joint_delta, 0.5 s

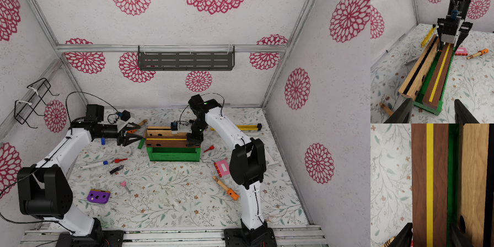R joints 24 121 114 -74 -20 -62, 380 -69 158, 2 37 -93, 100 -2 1, 49. L joints 0 95 75 -38 61 53, 373 151 236, 26 -87 -42, -96 -28 -1, 57. Camera -117 -51 881, 64 0 -77, -1 -100 -1

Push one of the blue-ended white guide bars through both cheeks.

R462459537429487489485 L500500500500500500501
